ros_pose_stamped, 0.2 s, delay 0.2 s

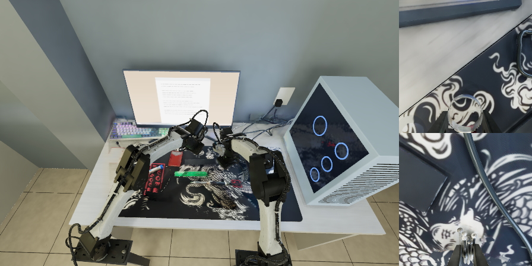R 406 -176 16, 5 4 -100, 63 -78 0, 12. L 494 -22 35, 37 -26 -89, -56 -83 0, 33. Camera -59 -62 837, 64 4 -77, 7 -100 1
right_pose: {position: {x: 0.4061, y: -0.1757, z: 0.0163}, orientation: {x: -0.942, y: -0.333, z: -0.032, w: 0.012}}
right_gripper: {position: 0.0120}
left_pose: {position: {x: 0.4942, y: -0.0218, z: 0.0354}, orientation: {x: 0.929, y: -0.288, z: 0.221, w: 0.069}}
left_gripper: {position: 0.0333}

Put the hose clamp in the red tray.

right_pose: {position: {x: 0.4034, y: -0.1763, z: 0.0193}, orientation: {x: -0.943, y: -0.333, z: -0.026, w: 0.010}}
right_gripper: {position: 0.0000}
left_pose: {position: {x: 0.4626, y: 0.0671, z: 0.0789}, orientation: {x: 0.928, y: -0.286, z: 0.228, w: 0.068}}
left_gripper: {position: 0.0277}
